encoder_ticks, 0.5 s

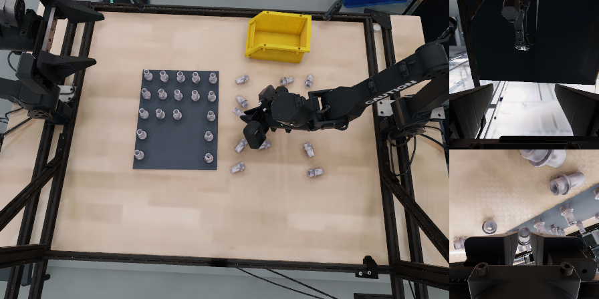R joints 9 97 37 19 21 39, 5 -55 52, 26 74 -62, -81 51 28, 15. L joints 0 25 44 -20 0 1, 0 223 362, 0 -100 -4, 100 0 1, 80. Camera -296 -3 768, 28 0 -96, 4 -100 1
2147,3148,2469,2264,2290,2490,15,2048,2338,2544,1815,2043,2056,80

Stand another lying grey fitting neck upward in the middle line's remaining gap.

2116,3179,2652,2048,2237,2723,0,2048,2338,2544,1815,2043,2056,80
